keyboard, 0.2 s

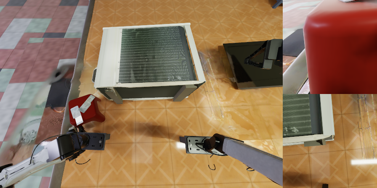R 372 254 198, 1 90 44, 100 1 -6, 92. L -504 783 29, -42 18 89, 91 14 40, 32. Camera 890, -2 94 34, 100 2 0

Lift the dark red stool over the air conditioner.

L> a1 r16 x32
